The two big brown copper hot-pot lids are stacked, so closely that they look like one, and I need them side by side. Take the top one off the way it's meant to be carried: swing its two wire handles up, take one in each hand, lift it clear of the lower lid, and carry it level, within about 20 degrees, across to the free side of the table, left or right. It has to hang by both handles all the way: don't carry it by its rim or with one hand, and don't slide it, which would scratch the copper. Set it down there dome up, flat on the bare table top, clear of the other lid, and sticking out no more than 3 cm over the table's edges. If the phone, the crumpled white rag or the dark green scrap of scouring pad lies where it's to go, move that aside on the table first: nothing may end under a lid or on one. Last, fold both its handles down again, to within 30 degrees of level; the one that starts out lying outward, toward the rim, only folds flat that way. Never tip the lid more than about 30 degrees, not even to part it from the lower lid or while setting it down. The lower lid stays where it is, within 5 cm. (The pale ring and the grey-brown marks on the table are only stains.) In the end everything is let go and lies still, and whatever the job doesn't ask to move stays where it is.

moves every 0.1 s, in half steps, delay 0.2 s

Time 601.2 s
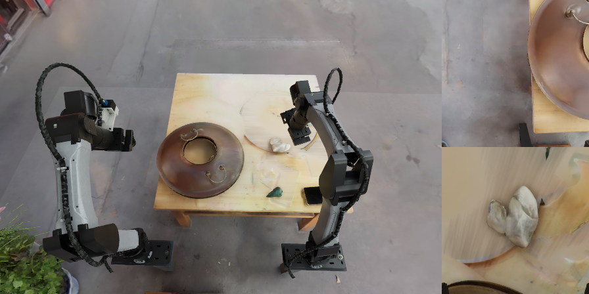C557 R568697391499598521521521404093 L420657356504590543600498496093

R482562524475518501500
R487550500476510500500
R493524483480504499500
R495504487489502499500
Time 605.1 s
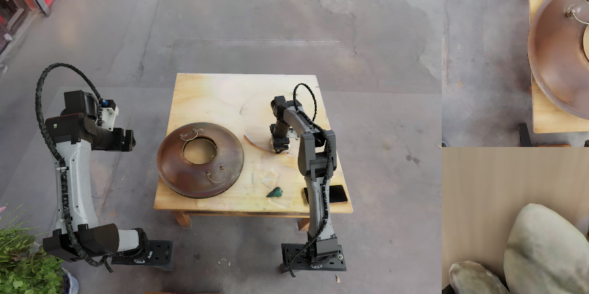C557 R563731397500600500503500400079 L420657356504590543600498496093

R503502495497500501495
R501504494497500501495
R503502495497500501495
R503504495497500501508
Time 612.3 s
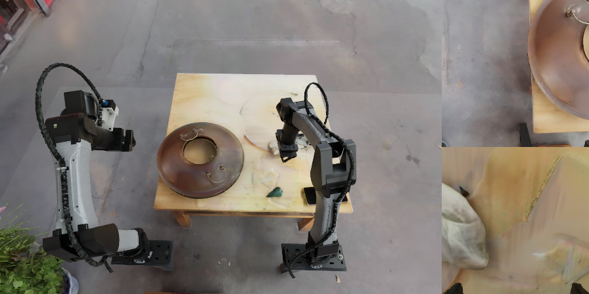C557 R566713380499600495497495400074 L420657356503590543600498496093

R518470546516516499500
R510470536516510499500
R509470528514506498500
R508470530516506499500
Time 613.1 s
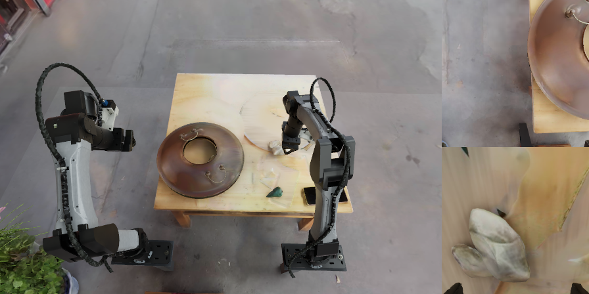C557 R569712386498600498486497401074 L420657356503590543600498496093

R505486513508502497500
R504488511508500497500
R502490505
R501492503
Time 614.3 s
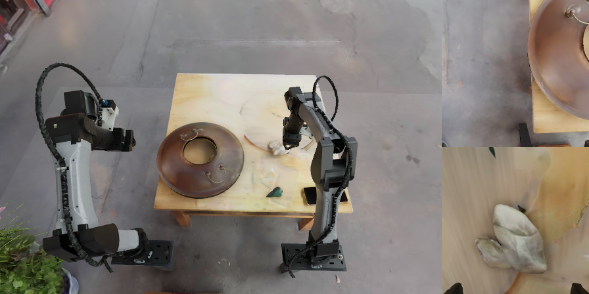C557 R570710389499600504485503401074 L420657356503590543600498496093

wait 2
R501504503498494499500
R503510504498488499500
R507524508496472500495
R510540511494458499495
R513556515494448499493
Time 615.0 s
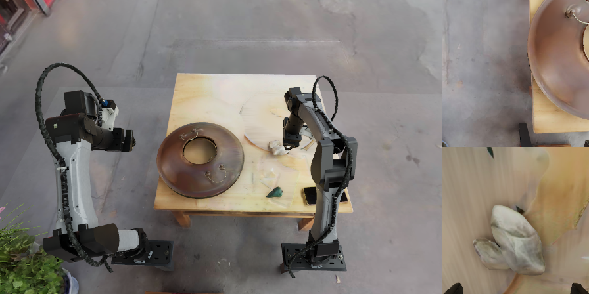C557 R570710389499600503488503401072 L420657356503590543600498496093

R514570518492444498493
R510582516492458498493
R507590512494472499500
R505586507494486499500
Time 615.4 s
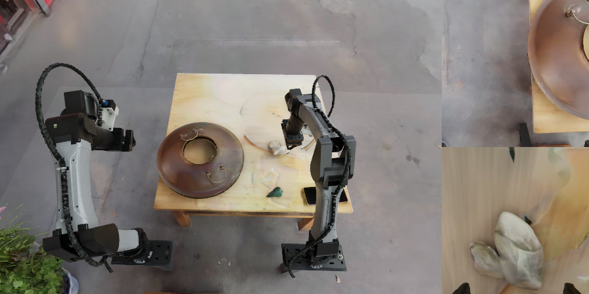C557 R571715391499600502511502401062 L420657356503590543600498496093

R506578505496492500500
R506566505497496501500
R505560504
R505550504
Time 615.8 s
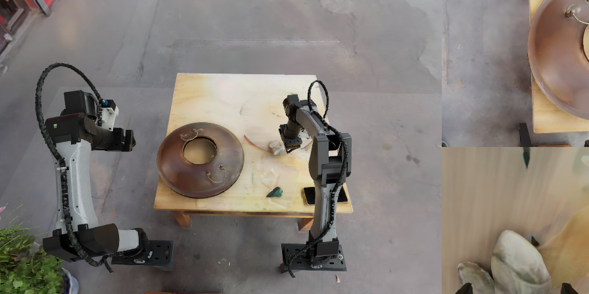C557 R571723391499600501516501401061 L420657356503590543600498496093

R503542504
R504536500494496499495
R504536495491496500495
R504536495491498500493
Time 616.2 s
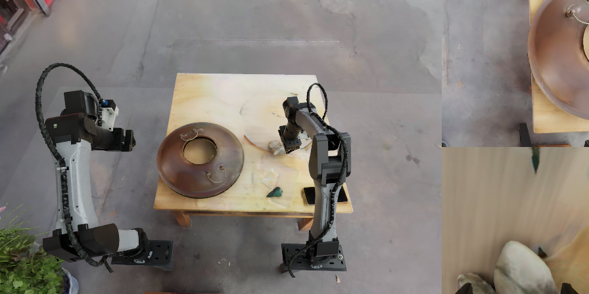C557 R571725392499600503516503401059 L420657356503590543600498496093

R504530495493498501493
R503512499497500501493
R501506498497500501493
R501506498497500501493
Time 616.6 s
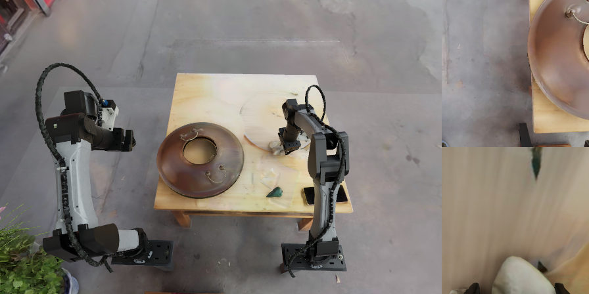C557 R572729391500600500518501402050 L420657356503590543600498496093

R500506500498500499493
R497506501500500500493
R498506499500500500493
R498506499500500500493
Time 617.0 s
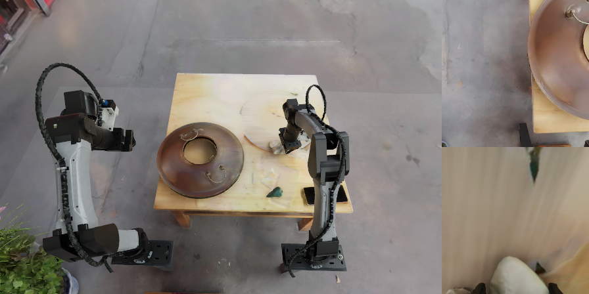C557 R572729391500600500518500402041 L420657356503590543600498496093

R498506499500500500493
R498506499498500499493
R499506497498500499493
R498506499500500500495
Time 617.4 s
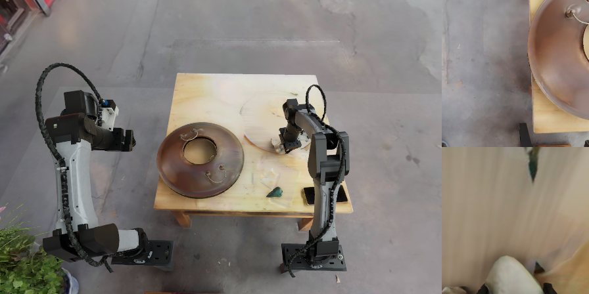C557 R572729391500600500518500402036 L420657356503590543600498496093

R498506499500500500495
R499506497498500499506
R499506497
R499506497
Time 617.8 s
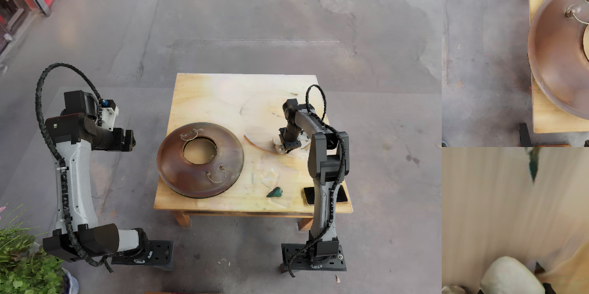C557 R572729391499600500518500402035 L420657356503590543600498496093

R499506497
R499506497
R499506497
R499506497
R499506497
R499506497
R499506497
R501506498
R501506498
R499506497
R499496497
R499486497
R500464496
R497444496
R495416491
R494392488
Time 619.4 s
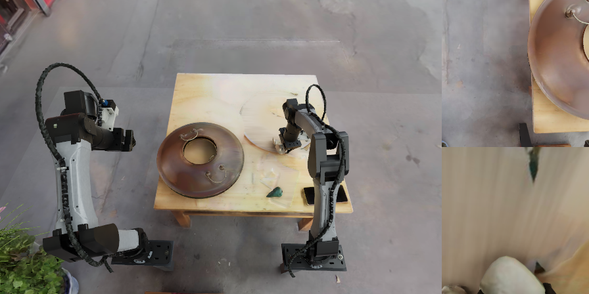C557 R572728391500600499518499402035 L420657356503590543600498496093

R494392488
R495398487
R496414485
R496422489508502502500
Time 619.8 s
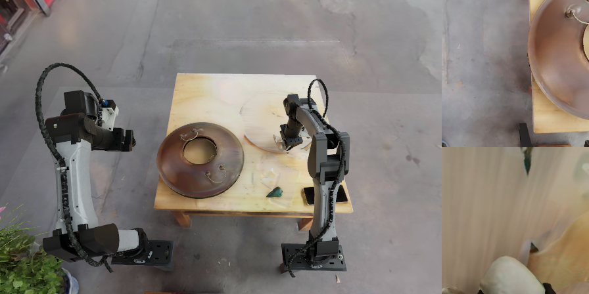C557 R572722391500600496518496402035 L420657356503590543600498496093

R495426496511502501500
R496426500513502502500
R496426500513502502500
R496426500513502502500
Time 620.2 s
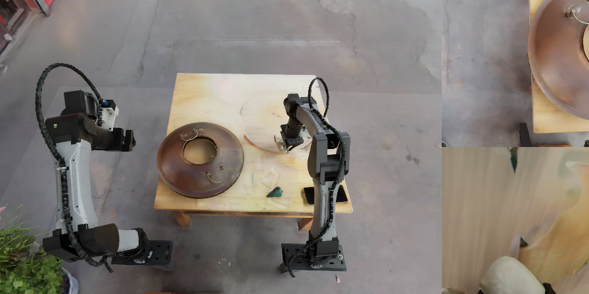C557 R572721389500600494518494402035 L420657356503590543600498496093

R496432505513500502500
R496448505511500501500
R495472502506500501500
R496496498
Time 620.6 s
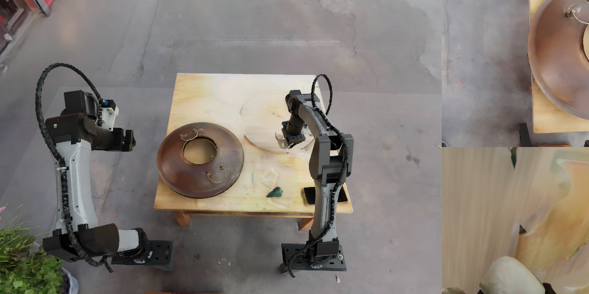C557 R572713390500600499517499401035 L420657356503590543600498496093

R498508499
R500508500
R500508500
R500508500
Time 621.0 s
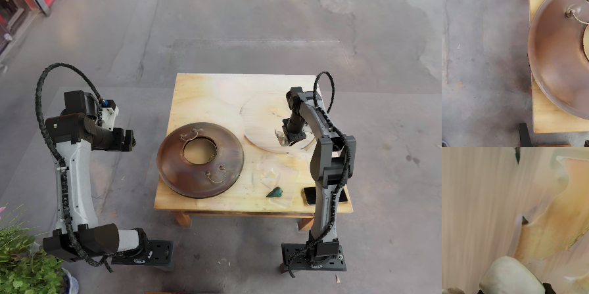C557 R572711390499600500517500401035 L420657356503590543600498496093

R500508500
R500508500
R500508500
R500508500
R500506500
R500506500
R500504500
R500504500
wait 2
R494504490
R486504482
R469502458500496500500
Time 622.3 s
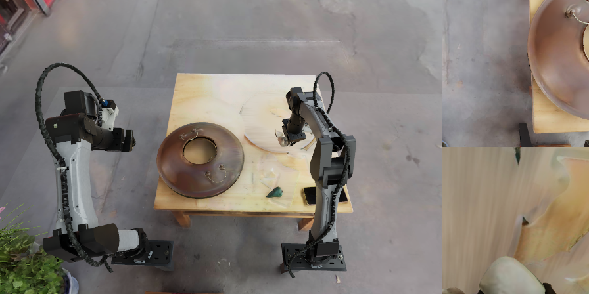C557 R572712389499600500517500401035 L420657356503590543600498496093

R453486446504494500500
R431470422509492500500
R418462412513490502500
R411468400513490502500
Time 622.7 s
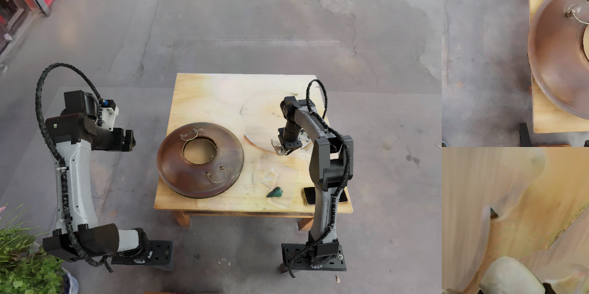C557 R565716378500600493521494403035 L420657356503590543600498496093

R410476397513492502500
R411482395510494503500
R411484395510496503500
R419492406508498502500
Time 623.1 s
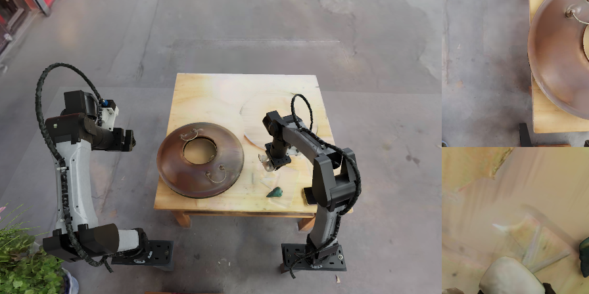C557 R550714358501600495531495405035 L420657356503590543600498496093

R427500416507498503500
R450520443505502503500
R466536464505506503500
R482550487507508503500
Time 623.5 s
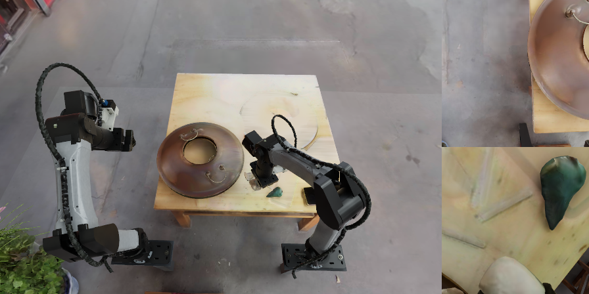C557 R537716342502600496538495408035 L420657356503590543600498496093

R488556501506508505500
R491550509506506505500
R489542513506504505500
R492532512505504503500
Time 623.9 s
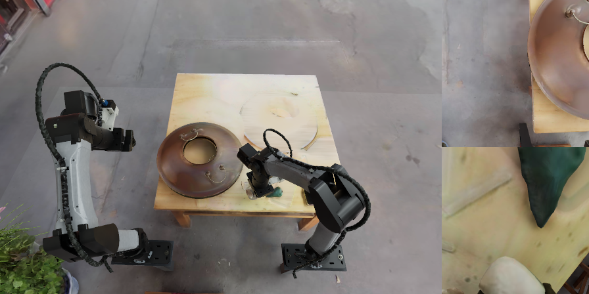C557 R536725339502600497535496407035 L420657356503590543600498496093

R494526508
R495516506
R498512504
R499510502
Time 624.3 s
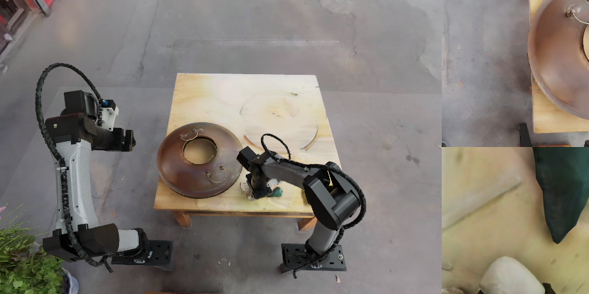C557 R535728340500600499534499406035 L420657356503590543600498496093

R499510502
R500510500498500499531
R500510500498500499531
R500510500498500499518
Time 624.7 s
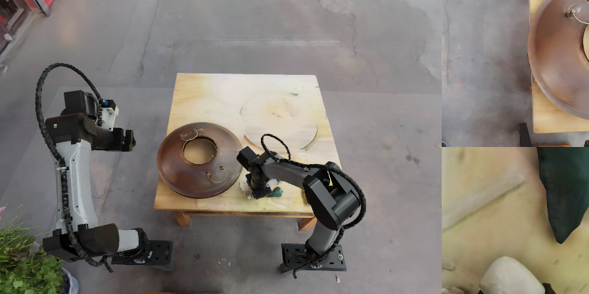C557 R535728340500600499534499406048 L420657356503590543600498496093

R497510505
R497508505
R498508504
R498508504
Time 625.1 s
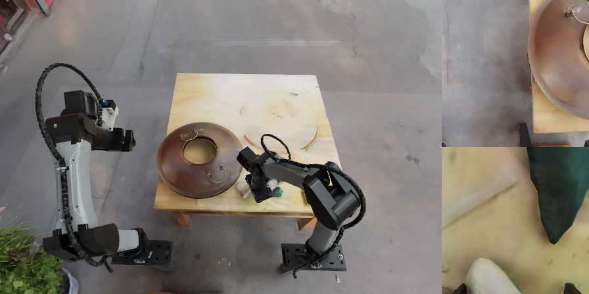C557 R535728339501600498534498406065 L420657356503590543600498496093

R498508504
R498508504
R498508504
R498508504
R498508504
R498508504
R498508504
R498508504
R498508504
R498508504
R498508504
R498508504
R505502504
R510496507
R514482509
R516468508
R515444511
R514420507
R509416504
R511422501
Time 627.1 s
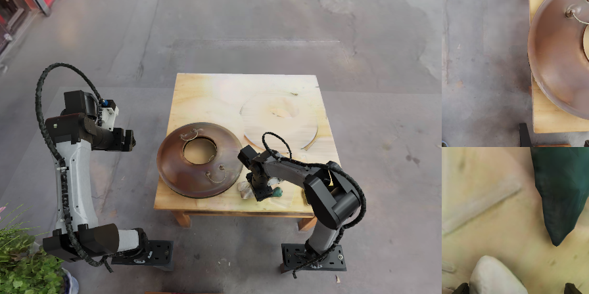C557 R536726341501600497533497406065 L420657356503590543600498496093

R513444495
R514460493
R513466495
R509466500
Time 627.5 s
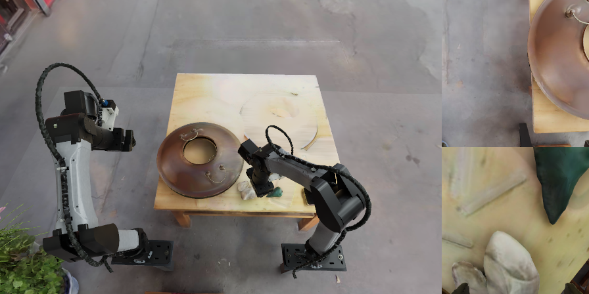C557 R536720341501600497534497406065 L420657356503590543600498496093

R508466502
R507466503
R505470504
R504482502
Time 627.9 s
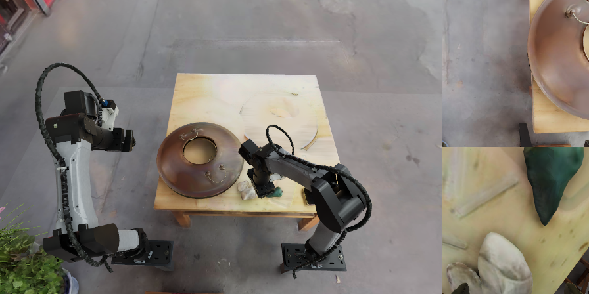C557 R537718341501600497534497406065 L420657356503590543600498496093

R503496499
hold
hold
hold
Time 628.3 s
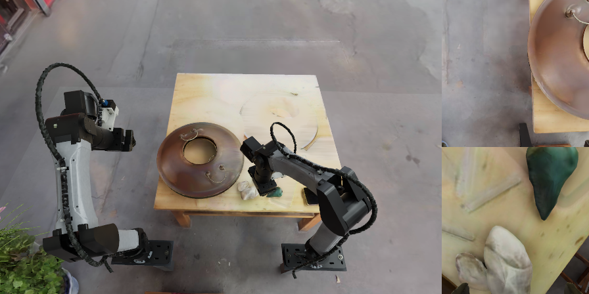C557 R537716341500600498535498406065 L420657356503590543600498496093

hold
R495500502504500502500 L508506506500506500494
R488498501505500503500 L515512514500510500494
R474494503514498509487 L535530534499524497478
R460490505520496514487 L555546553500538496481
R442486505526494519480 L576564574501554494466
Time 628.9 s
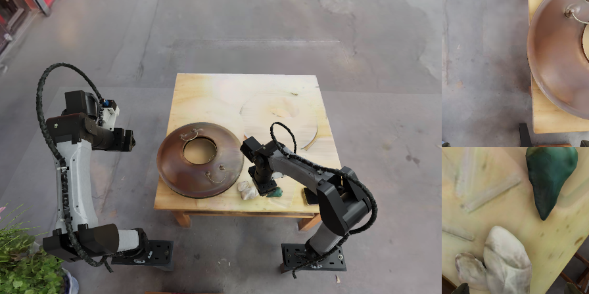C557 R537715342500600499535500406060 L422658357505590543600498493079

R432484507529494523486 L589570587502564492475
R427486509531494524479 L596570595506568492463
R425484513533496524486 L598568596507570490476
R424484515534496525483 L599568594507572490480
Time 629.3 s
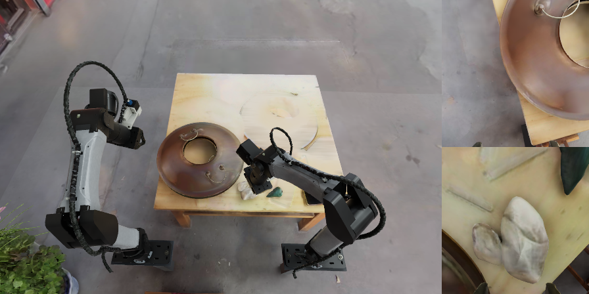C557 R528713341490599511540514409033 L434670368519592536594495465033

R423480521536498526490 L600566592508574488492
R423478521537498529495 L601562590510574489495
R423476523537498529500 L600556588513576486500
R425476522535498528500 L592554573512562488500
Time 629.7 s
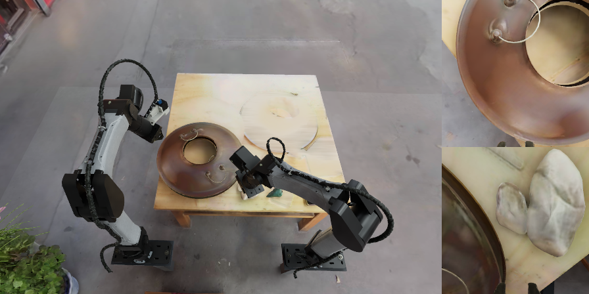C557 R518711342478595524541531414017 L448685382533591524576490435014

R430476522534498527500 L584558560510546489500
R443478522529500523500 L564548537507528490500
R456480519523500518500 L549534528506516492500
R470482517517502515500 L529514518506508492500
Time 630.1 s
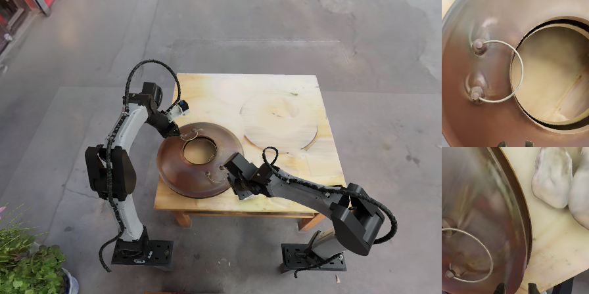C557 R509709343468588535541546421017 L460696391541590516556489418014

R479486512513502511500 L519506511505504494500
R486492507509502509500 L514506502501504494500
R487492505507502508500 L512508497498504495500
R488494503507502508500 L512508494495504496500
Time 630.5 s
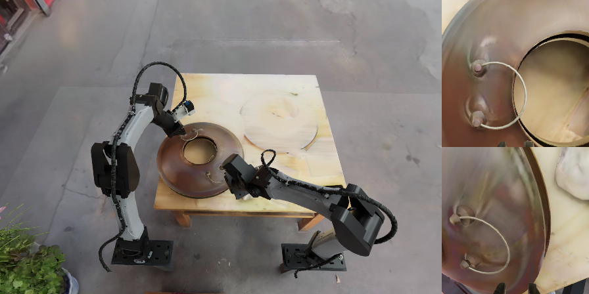C557 R507708344465586538539550423017 L462697394542589519555492417014

R488494503506502505500 L512508494495504496500
R489494504506502505500 L512510494495504496500
R494494504505502504500 L507508495
R498496504 L504506497
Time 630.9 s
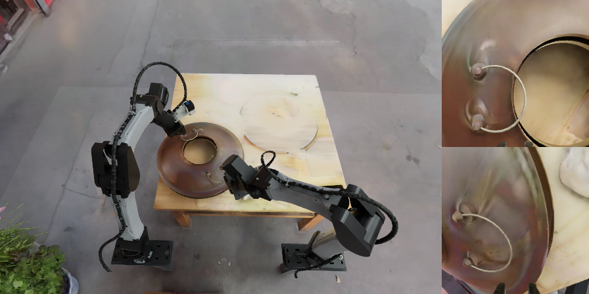C557 R506707344464584540538553424017 L463697394543588518554491416014

L501504498
L499502497
hold
hold
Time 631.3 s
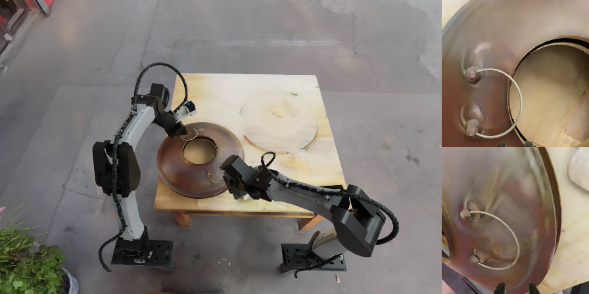C557 R506706345463583542536554424017 L464698394544588517553490416014

hold
R497506501 L501506498
R496510503 L504510500
R489522508 L513526502
R484536515 L519538507
R479548516497502496500 L523548511
R478556518 L525550517
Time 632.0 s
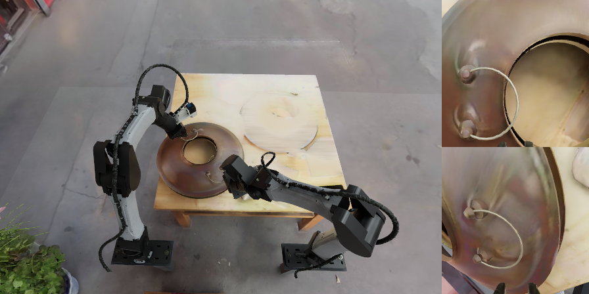C557 R504707346462582543536556425017 L465701393544588515552488415014

R481544516 L520536518507498499500
R484528515 L513524519507498499500
R488516512 L507508519507496499500
R491512509 L502502519506496501500
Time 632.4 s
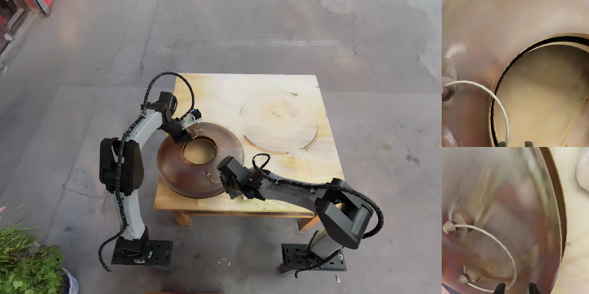C557 R503713348464583542536554424017 L469709392545588513550487415014

R493512505 L500502513
R496514505 L500502509
R496514505 L500500509
R496510503 L500500509
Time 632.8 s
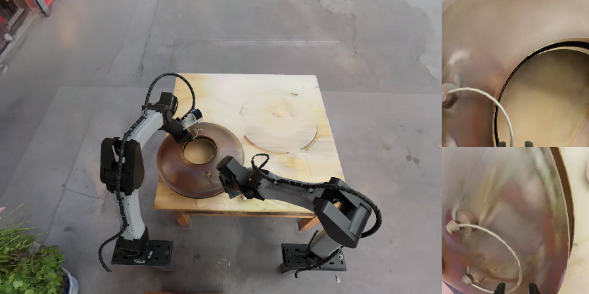C557 R502713348463583542536555424017 L469709394545588515550488414014

R496502503 L498502508
R496494505 L497502505
R496494505 L496502505
R496496503 L496502503
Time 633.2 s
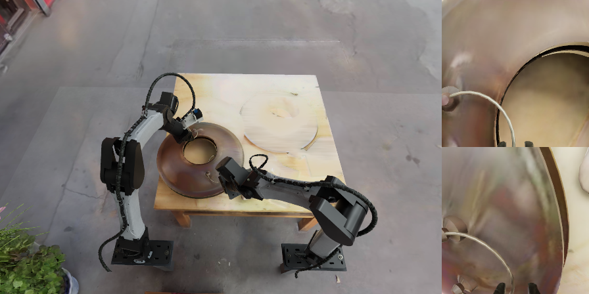C557 R502715348464584541536553424017 L469709394545588516551489415014

hold
hold
hold
hold
